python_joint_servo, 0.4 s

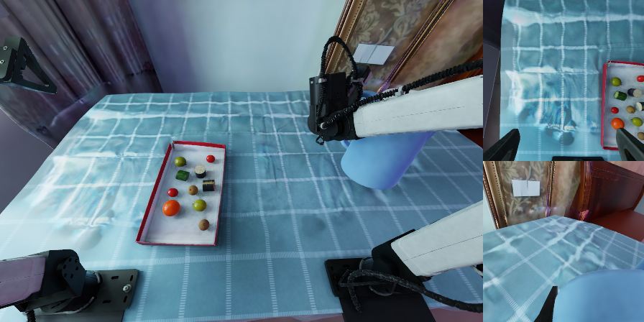R joints 17 94 47 12 69 21, 390 -353 164, 56 -80 -21, -78 -59 20, 12. L joints 12 77 98 -85 5 11, 271 352 301, 45 0 -89, 0 -100 -1, 94. Camera -17 -5 462, 60 -4 -80, -4 -100 2
right.servo_j([0.297, 1.644, 0.822, 0.210, 1.201, 0.374])
right.gripper.move(0.012)
left.servo_j([0.217, 1.337, 1.714, -1.482, 0.093, 0.195])
left.gripper.move(0.094)

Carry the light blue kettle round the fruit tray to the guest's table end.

right.servo_j([0.485, 1.763, 1.149, 0.060, 1.294, 0.357])
right.gripper.move(0.000)
